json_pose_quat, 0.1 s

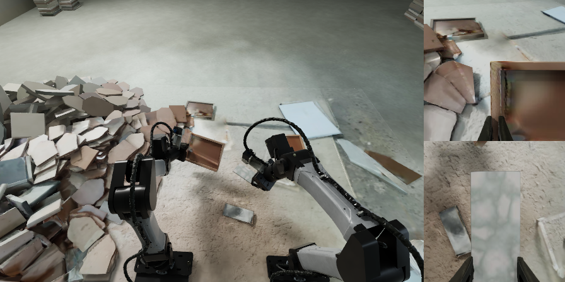R 266 -101 156, 25 32 -91, 79 -61 0, 46. L 459 200 107, 79 -42 -45, -42 -90 10, 9. Camera -101 43 824, 64 4 -77, 4 -100 -2
{"right": {"position": [0.266, -0.101, 0.156], "rotation": [0.093, -0.879, -0.429, -0.187], "gripper": 0.046}, "left": {"position": [0.459, 0.200, 0.107], "rotation": [0.157, 0.836, -0.160, 0.501], "gripper": 0.009}}

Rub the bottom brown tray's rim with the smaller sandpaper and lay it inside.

{"right": {"position": [0.299, -0.098, 0.162], "rotation": [0.080, -0.902, -0.381, -0.187], "gripper": 0.003}, "left": {"position": [0.438, 0.188, 0.109], "rotation": [0.221, 0.776, -0.230, 0.544], "gripper": 0.000}}
